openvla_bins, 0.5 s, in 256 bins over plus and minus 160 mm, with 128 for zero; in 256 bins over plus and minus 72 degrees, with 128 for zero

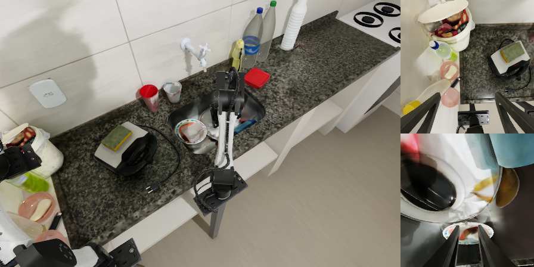R 75 -50 1113, -21 64 74, 13 77 -63, 32. L -495 95 593, -22 18 96, 85 -46 28, 94. Camera 967, -1 -57 -82

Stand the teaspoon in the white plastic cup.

128 128 128 128 128 128 83 129 128 128 128 128 128 254
